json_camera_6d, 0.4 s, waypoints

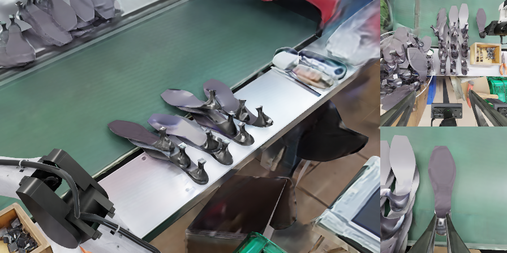R -522 158 955, -43 29 85, 70 -49 52, 14. L -515 273 483, -34 37 86, 71 -49 50, 92. Camera 878, 1 -72 -69
{"right": {"position": [-0.522, 0.158, 0.955], "rotation": [-0.569, -0.822, -0.003, 0.701, -0.487, 0.521], "gripper": 0.014}, "left": {"position": [-0.515, 0.273, 0.483], "rotation": [-0.610, -0.786, 0.098, 0.714, -0.491, 0.499], "gripper": 0.092}}

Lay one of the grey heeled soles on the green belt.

{"right": {"position": [-0.532, 0.172, 0.984], "rotation": [-0.513, -0.858, 0.015, 0.763, -0.449, 0.465], "gripper": 0.000}, "left": {"position": [-0.515, 0.273, 0.483], "rotation": [-0.610, -0.787, 0.098, 0.714, -0.491, 0.499], "gripper": 0.092}}
